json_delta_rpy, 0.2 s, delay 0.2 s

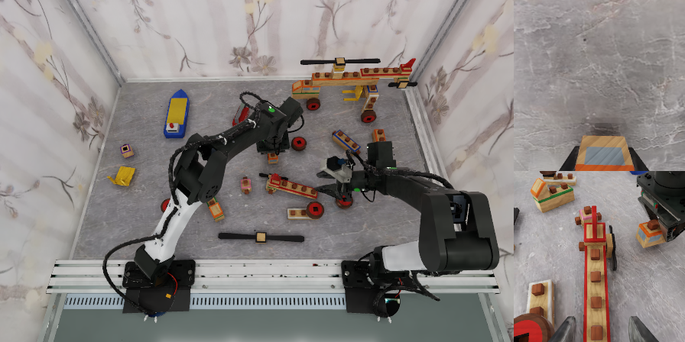R 251 -155 87, 19 85 -48, 98 -21 1, 42. L 404 -16 32, 26 1 -96, 10 -99 2, 31. Camera -127 9 879, 47 2 -88, 1 -100 -2

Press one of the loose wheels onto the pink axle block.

{"left": {"position": {"x": -6.9, "y": 25.3, "z": 10.4}, "rotation": {"roll": -1.8, "pitch": 1.2, "yaw": 2.0}, "grip": 0.00}}
